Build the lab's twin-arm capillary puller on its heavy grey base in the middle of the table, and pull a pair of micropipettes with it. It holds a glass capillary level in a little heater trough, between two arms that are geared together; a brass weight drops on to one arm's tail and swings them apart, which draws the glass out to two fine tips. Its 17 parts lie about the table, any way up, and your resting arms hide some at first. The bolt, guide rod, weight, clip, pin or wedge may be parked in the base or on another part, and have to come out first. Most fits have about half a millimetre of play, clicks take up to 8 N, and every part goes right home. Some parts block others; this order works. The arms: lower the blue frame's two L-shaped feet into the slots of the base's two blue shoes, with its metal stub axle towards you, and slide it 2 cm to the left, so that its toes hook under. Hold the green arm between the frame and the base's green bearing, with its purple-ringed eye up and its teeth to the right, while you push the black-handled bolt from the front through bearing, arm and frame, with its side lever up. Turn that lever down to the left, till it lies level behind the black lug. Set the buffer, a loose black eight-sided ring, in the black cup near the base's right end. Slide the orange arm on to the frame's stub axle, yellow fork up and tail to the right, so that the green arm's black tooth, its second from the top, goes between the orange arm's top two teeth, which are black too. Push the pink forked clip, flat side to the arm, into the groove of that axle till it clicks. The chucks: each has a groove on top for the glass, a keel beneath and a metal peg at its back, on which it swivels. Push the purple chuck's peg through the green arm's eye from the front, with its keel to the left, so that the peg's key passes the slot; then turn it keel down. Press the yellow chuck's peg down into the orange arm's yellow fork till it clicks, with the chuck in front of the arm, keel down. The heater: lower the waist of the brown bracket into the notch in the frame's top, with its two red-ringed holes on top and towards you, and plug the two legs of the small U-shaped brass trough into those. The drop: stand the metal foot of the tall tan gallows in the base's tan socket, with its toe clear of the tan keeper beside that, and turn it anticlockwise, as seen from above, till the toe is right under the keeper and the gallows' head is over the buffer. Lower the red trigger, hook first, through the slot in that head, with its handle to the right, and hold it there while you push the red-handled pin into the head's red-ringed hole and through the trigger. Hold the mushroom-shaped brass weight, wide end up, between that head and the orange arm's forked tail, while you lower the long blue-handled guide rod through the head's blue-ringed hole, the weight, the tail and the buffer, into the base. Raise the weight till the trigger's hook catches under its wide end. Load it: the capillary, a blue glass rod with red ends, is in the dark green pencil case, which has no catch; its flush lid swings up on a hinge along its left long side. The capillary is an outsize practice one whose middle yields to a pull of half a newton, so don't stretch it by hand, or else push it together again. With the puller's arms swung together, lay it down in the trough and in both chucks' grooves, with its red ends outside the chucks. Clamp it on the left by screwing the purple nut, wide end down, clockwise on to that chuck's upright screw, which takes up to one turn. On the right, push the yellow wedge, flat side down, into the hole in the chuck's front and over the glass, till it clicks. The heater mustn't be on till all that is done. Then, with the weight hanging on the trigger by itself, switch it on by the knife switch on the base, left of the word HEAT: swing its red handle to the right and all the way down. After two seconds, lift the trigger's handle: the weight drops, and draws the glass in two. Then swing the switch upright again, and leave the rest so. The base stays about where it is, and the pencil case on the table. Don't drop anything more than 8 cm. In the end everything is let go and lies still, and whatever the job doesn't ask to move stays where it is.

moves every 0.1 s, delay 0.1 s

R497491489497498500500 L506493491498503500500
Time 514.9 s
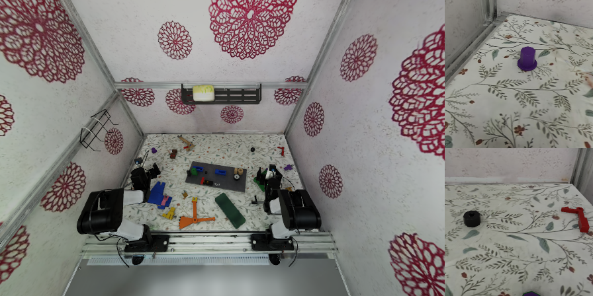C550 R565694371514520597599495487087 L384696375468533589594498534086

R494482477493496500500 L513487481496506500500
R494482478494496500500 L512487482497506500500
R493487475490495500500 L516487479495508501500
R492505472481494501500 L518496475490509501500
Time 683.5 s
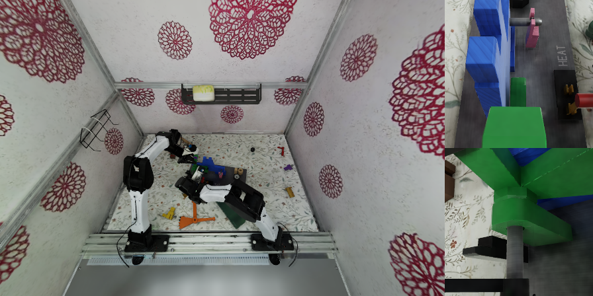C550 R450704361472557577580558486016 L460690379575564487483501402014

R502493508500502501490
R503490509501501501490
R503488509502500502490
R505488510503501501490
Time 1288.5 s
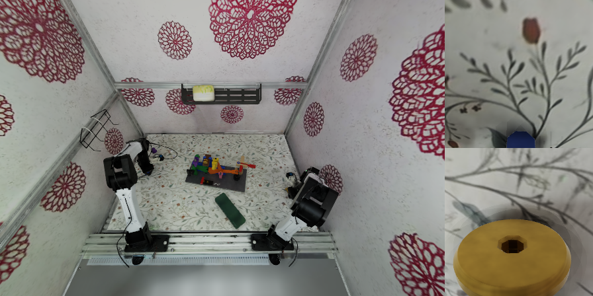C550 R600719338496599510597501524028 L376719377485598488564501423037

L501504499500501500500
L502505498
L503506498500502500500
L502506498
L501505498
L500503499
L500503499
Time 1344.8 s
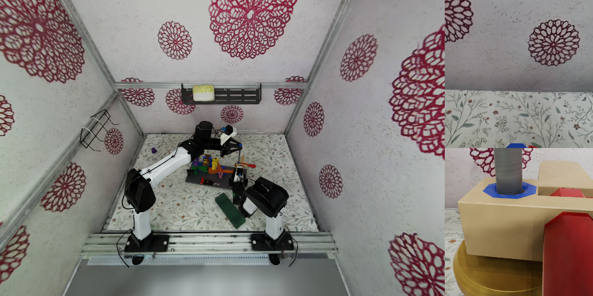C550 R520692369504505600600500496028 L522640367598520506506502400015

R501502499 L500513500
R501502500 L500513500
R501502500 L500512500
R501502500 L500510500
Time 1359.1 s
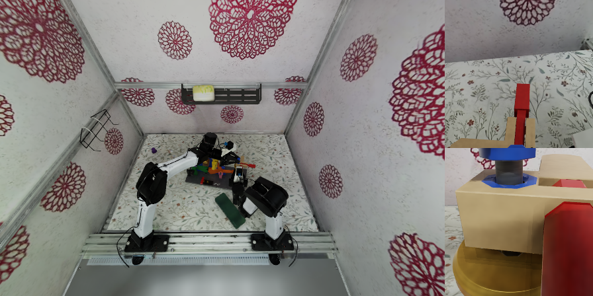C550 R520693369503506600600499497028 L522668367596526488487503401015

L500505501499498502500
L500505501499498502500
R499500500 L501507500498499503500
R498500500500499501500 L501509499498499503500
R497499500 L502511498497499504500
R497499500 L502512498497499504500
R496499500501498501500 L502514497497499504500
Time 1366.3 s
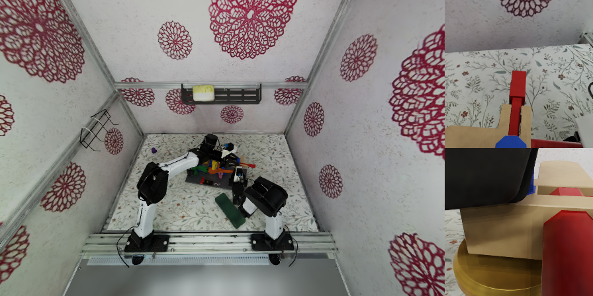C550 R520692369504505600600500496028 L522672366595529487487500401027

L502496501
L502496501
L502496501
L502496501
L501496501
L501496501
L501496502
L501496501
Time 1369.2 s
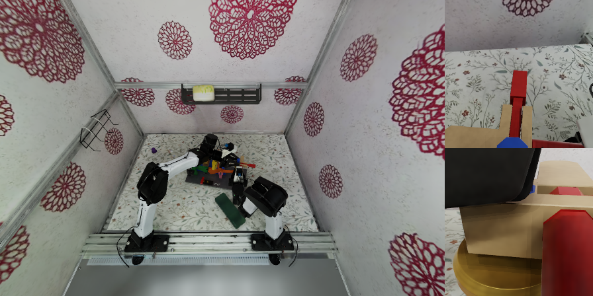C550 R519692369504505600600500496028 L522672367595530488488499401027

R506500500500501500500 L498464500
R506501500 L495458500504502496500
R506501500 L493455500505502494500
R506502500 L492453500506502494500
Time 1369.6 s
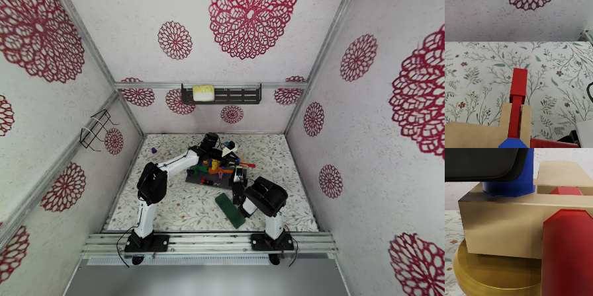C550 R519692369503505600600500497028 L521671366593534488490494401027

R506502500 L493454501507502493500
R506502500 L493449500509503492500
R506502500 L493447500510503491500
R506502500 L493446499510503491500
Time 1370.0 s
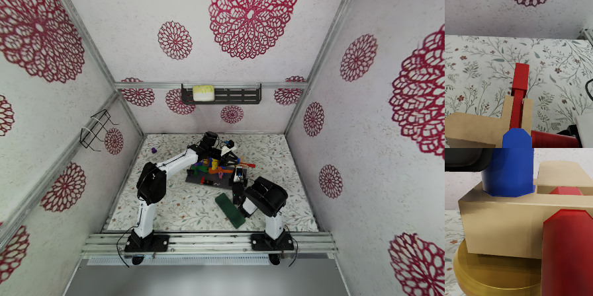C550 R519692369503505600600500497028 L520671367593536488491490401027

R506503500 L492444499510504490500
R505503500 L492442498511504490500
R505503499 L494442497511504489500
R505504499 L495444495511505489500
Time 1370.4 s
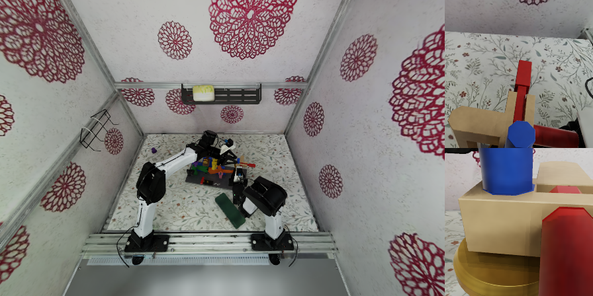C550 R519692369503504600600500497028 L518670368592537489492489401027

R505504499 L497445494512505489500
R505505499 L497446494512505489500
R505506499 L497445495512505489500
R505506499 L497445495512505489500
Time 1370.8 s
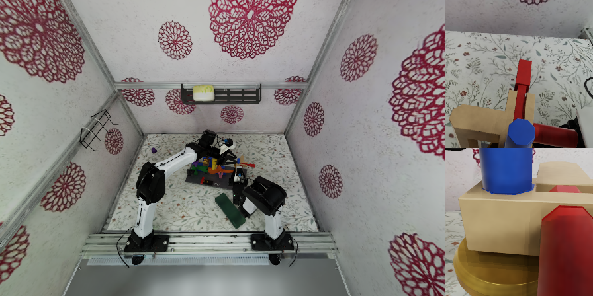C550 R519692369503503600600500497028 L518670368592537489492489401027

R506506499 L497445495512505489500
R506506499 L498445495512505489500
R505506499 L498445495512505488500
R505506499 L498445495512505488500
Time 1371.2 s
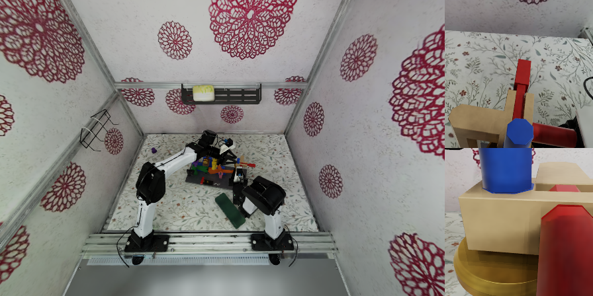C550 R519692369503503600600500497028 L518670368592537489492489401027

R506506499 L498446495512505488500
R506506499 L498446495512505488500
R505506499 L498446495512505488500
R505506499 L498446495512505488500
R505506499 L498446495512505488500
R506506499 L498450496511504489500
R505506499 L499462498509503492500
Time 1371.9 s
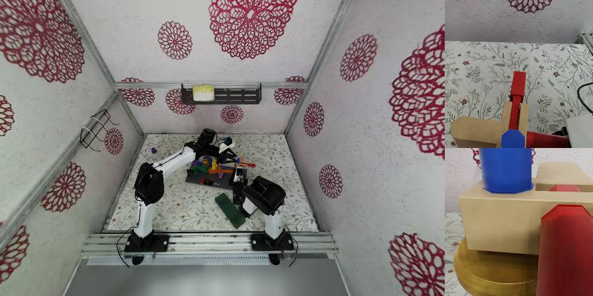C550 R519692369503503600600500497028 L518663367594533488490493401027

R505506499 L500481499505502496500
R505506499 L500498500
R505506499 L500505501
R505506499 L500506501
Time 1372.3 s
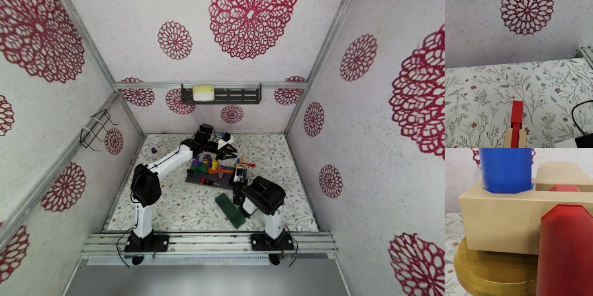C550 R519692369503503600600500497028 L517654367595528488488501401027

R505506499 L500506501
R505506499 L500506501
R505506499 L500506501
R504506499 L500506501
R504505499 L500506501
R504505499 L500506501
R504506499 L500506501
R504506499 L500505501
R503506499 L501505501
R503505499 L501505501
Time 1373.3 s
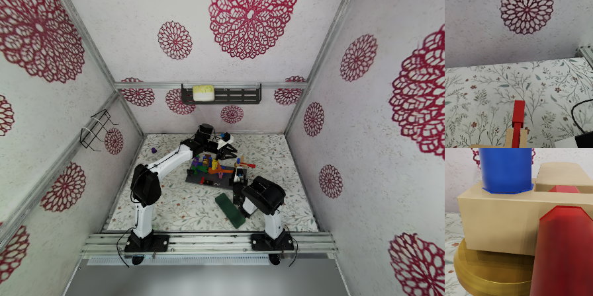C550 R519692369502503600600501498028 L517655367595528488487501401027

R503505499 L501504501
R504505499 L501504501
R503504499 L501504501
R502503499499501500500 L501504501
R501502500 L501504501
R502501500500501500500 L501504501
R502501500 L501504501
R502501500 L501504501
R502501500 L501504501
R502501500 L501504501
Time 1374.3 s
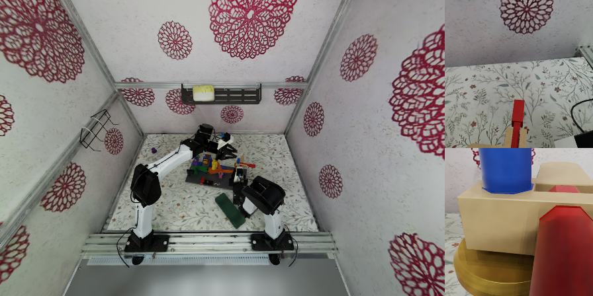C550 R519692369502503600600501498028 L517655367595528488487501401027

R502501500 L501503501
R502501500 L501502500
hold
hold
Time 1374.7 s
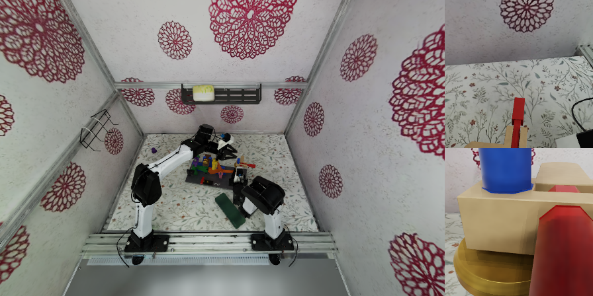C550 R519692369502502600600501498028 L517656367595529488487500401027

hold
R501501500499500500514
R501501500499500500512
R502501500499501499507
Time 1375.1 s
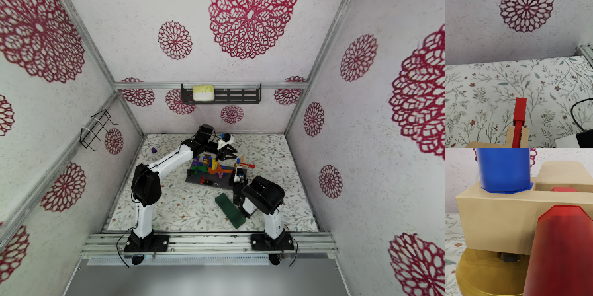C550 R519692369500503600600503499036 L517656367595529488487500401027

R505501499499503497500
R505501499499503496500
R506501499499504496500
R506501499499504496500
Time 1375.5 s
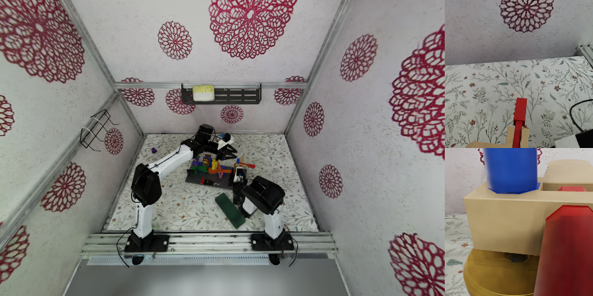C550 R518692369499503600600505501040 L517656367595529488487500401027

R506501500499504496500
R507501500499504496500
R507501500499504496500
R507501500499504496500
R506501500499504496500
R506501500499504496500
R506501499499504496500
R507501500499504496500
R507501500499504496500
R507501500499504495500
R506501499499504495500
R506501499499504495500
R507501500499504495500
R507501500499504495500
R507501500499504495500
R506501499499504495500
R506501500499504495500
R506501500499504495500
R507501500499504495500
R507501500499504495500
R507501500499504495500
R506501500499504495500
R506501499499504495500
R506501500499504496500
R506500492500502498500
R505500485500500500500
R506499474
R505495466
R507488466502502502500
R512486469502503503500
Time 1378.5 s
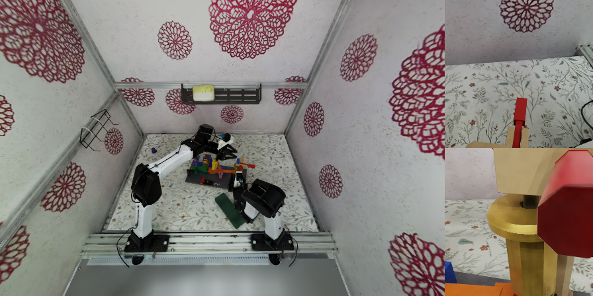C550 R516694360492506599600503508040 L517656367595529488487500401027

R519485472497502503500
R521485473493500503500
R524489471486496502500 L493496492502502504500
R524505469479492497500 L486492484504504507500
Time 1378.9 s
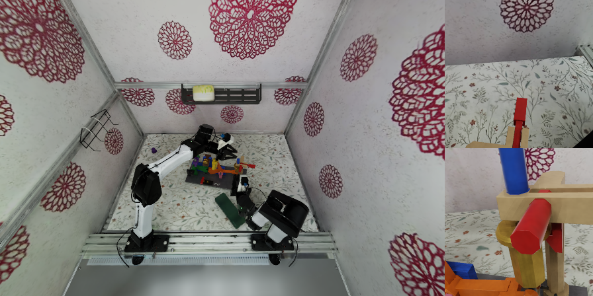C550 R520681351487502599598517512040 L517656367595529488487500401027

R523525468472488490500 L478488473507507512500
R524541467467486485500 L472486464509509516500
R521545472469488483500 L474486466508508514500
R521538469469486486500 L472489462508509515509
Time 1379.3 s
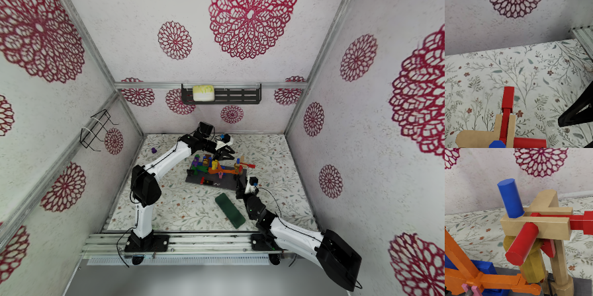C550 R523678345476511596595523521040 L513653363591539486482505402027

R519532468469484489500 L470496459508510518509
R517533468468482490500 L470503457508512522523
R513536466467480491500 L469505456509513523518
R508533465468478494500 L469513458509513524529
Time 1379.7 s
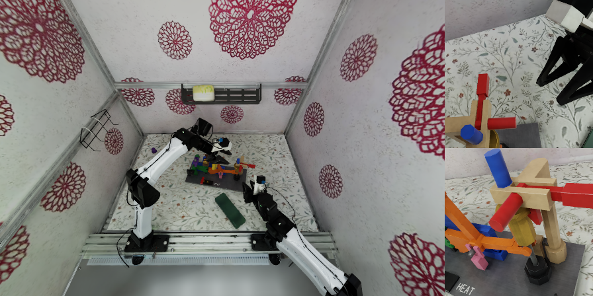C550 R529679339465531588592527528040 L507648354583553483472514405049

R503526464471476497500 L470523460507512526520
R498520465474474500500 L472529464507512526523
R494518466475473501500 L474527467509512525513
R491515468476472503500 L477530470510512525508
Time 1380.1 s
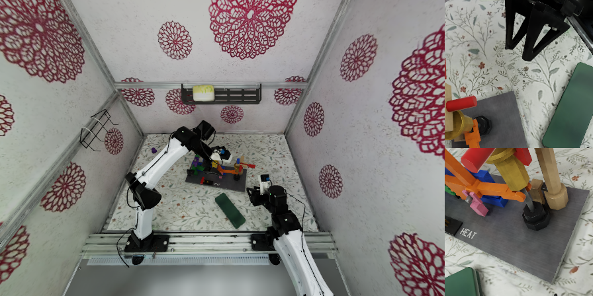C550 R534685334453553571588535532040 L502652343567571481457516411082

R489511470478473504500 L479532473510512524500
R489508472480474504500 L482537476510512524500
R490506473482475504500 L483541478510511524500
R490505475483477504500 L485544482511511523500
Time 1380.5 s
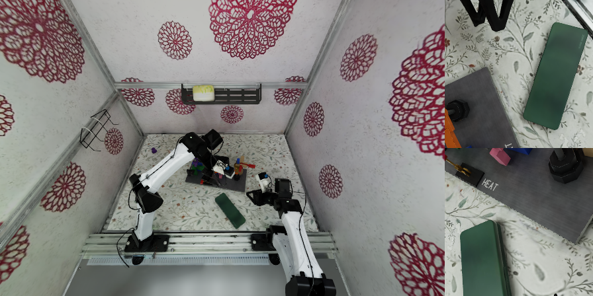C550 R532689329436565541576550540040 L500664335545588482441514420086

R491505476483478504500 L488544485511510522500
R492503478487483503500 L490531492510508516500
R492503479488484503500 L493531496510507514500
R491502479487485503500 L496538497509507515500
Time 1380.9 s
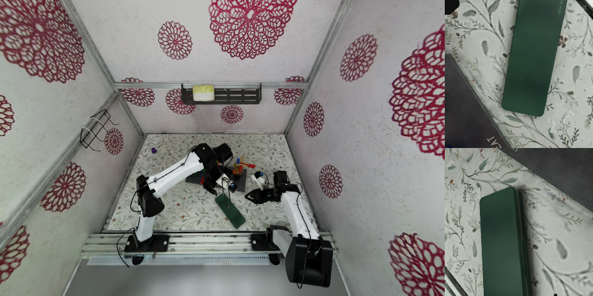C550 R530691326428567519567560543040 L500675330528595488431511429086

R491502481486486503500 L495541497507506516500
R490502482486487503500 L497542497506506516500
R490500482488488503500 L498543497505506515500
R491499482489489503500 L496542498504505514500
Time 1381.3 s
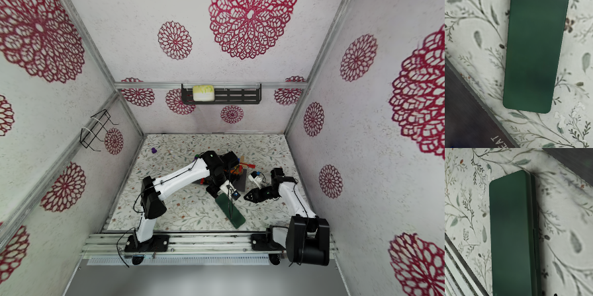C550 R528693326425566504561567543040 L502684329517598496426510434086

R492498483490490503500 L494537498502504513500
R494497483492492502500 L493530498502503511500
R494496484492493502500 L493526498501502510500
R495496485493494501500 L492524497500502509500
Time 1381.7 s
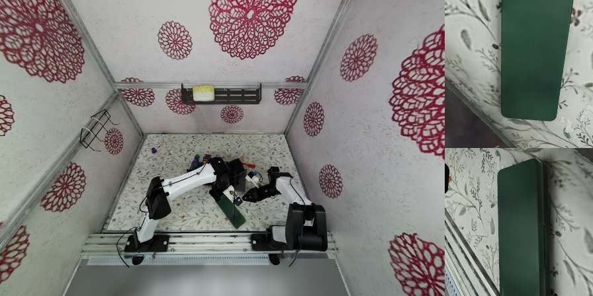C550 R527695325424564496557570542040 L504691329511599500423508437086

R496496485493494501500 L492523497499502509500
R496496485493494501500 L491524495499502509500
R496496485493494501500 L491524495498502510500
R496495485492494501500 L491523494498502510500
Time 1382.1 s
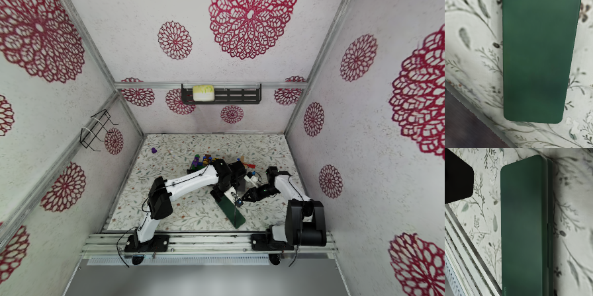C550 R526695325423564492555572542040 L504694330509600502422508438086

R497495485493495501500 L490521495498502509500
R498494485494496501500 L490515496498501507500
R498494485494497501500 L490511496498501506500
R498494485494497501500 L489511495498501506500
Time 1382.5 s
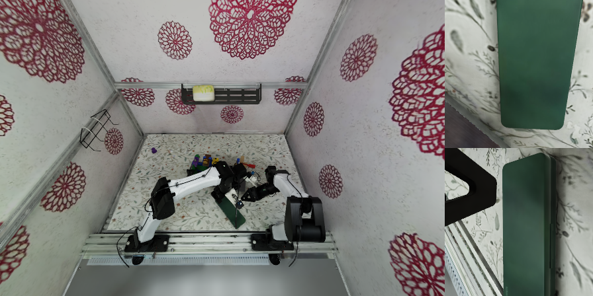C550 R525695325423563490554573542040 L505696330506600503421507439086

R499494485495497501500 L489511495497501506500
R499495485494497500500 L489511494497500507500
R499495485494497500500 L488511494497500507500
R499495485494497500500 L488510494497500507500
R499495485494497500500 L488511494497500507500
R499495485494497500500 L488511494497501507500
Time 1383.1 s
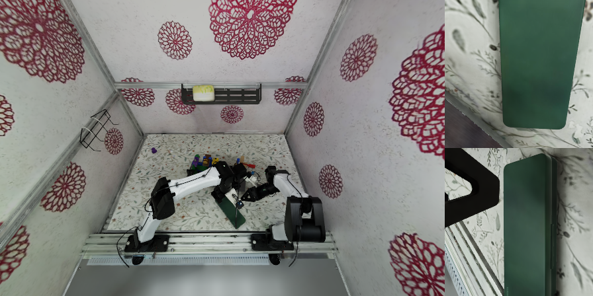C550 R525695325423563490554573542040 L505696330506600503421507439086

R499495486495497500500 L488511494497500507500
R500496488496498500500 L489511494497500506500
R500497491496499500500 L489511494497500506500
R500498493497499500500 L489511494497500506500
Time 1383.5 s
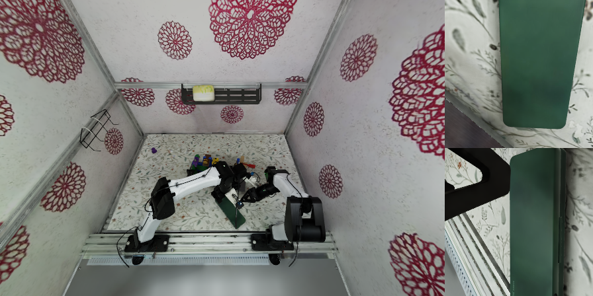C550 R525694323423563487553574541040 L505696330506600503421507439086

R500498494 L488511494497500507500
R500498494 L488511493497501507500
R500498494 L489510494497501506500
R500498494 L489510494497500506500
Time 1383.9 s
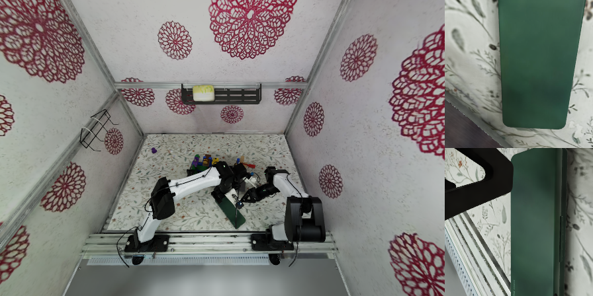C550 R525694323423562487553574542040 L505696330506600503421507439086

R500498494 L489509494497500506500
R500498494 L489509494497500506500
R500498495 L490508495497500506500
R500498497 L490508495497500506500
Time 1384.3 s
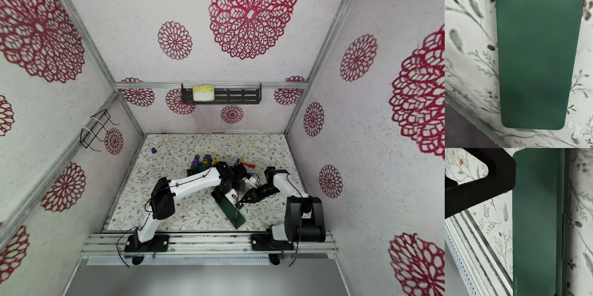C550 R525694322423562485553575541040 L505697330506600503421506439086

R501499498 L490508495497500506500
L490508495497500506500
L490508495497500505500
L492507496497500505500
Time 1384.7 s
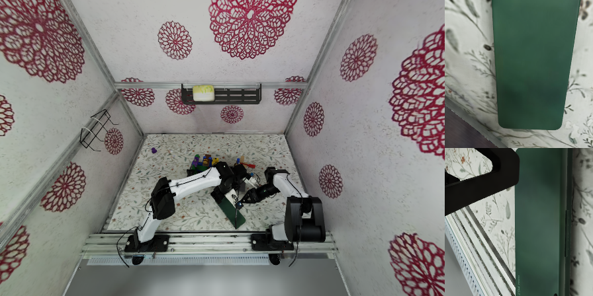C550 R525694321423562485552575540040 L504697329504600502421505439086

L493505496498500504500
L493505496498500504500
L494505496498500503500
L494504497498500503500
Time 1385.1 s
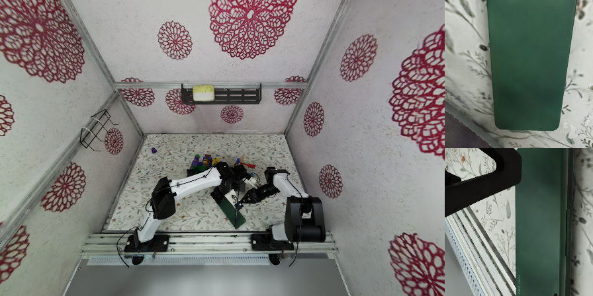C550 R525694321423562484552575540040 L503698329503600502421503439086

L493505496498500503500
L493505496498500504500
L493505496498500504500
L493504496498500503500
L493504497498500503500
L493504497498500503500
L493504496498500503500
L494504496498500503500
L494504496498500503500
L494504496498500503500
L493504496498500503500
L494504496498500503500
L494504496498500503500
L494504496498500503500
L494504497498500503500
L494504497498500503500
L495504497498500503500
L495504497498500503500
L495504497
L496503497
L496503497
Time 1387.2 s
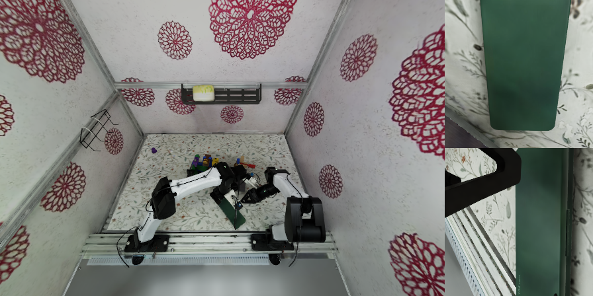C550 R525694321423562484552575540040 L503698329502600501421502439086

L496503497
L496503498
L496503498
L497503498
L497503497
L497503498
L497502498
L497502498
L497502498
L497502498
L497502498
L497502498
L496502498
L497502498
L498502498
L498502498
L498502498
L498502499
L498502499
L498502499
L499502498
L499502498
L498502498
L498502499
L499501499
L499502499
L499501499
L499501499
L499501499
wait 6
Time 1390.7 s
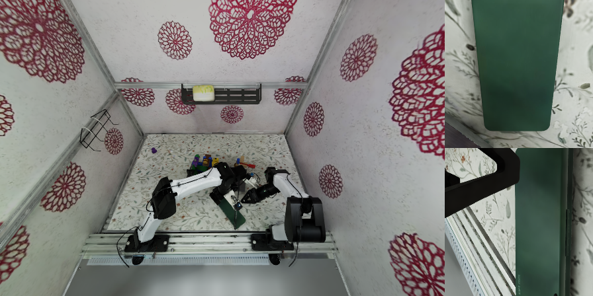C550 R525694321423562484552575540040 L502699328500600500421500439086

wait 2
L500510499
L500520498
L500529499
L504529501
L508519503502500496500
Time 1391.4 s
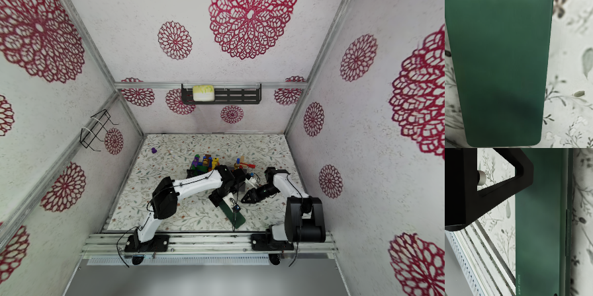C550 R525694321423562484552575540040 L499706327496600498421496439086

L510517504502500495500
L509515503502500495500
L507512503502500496500
L506511502502500497500
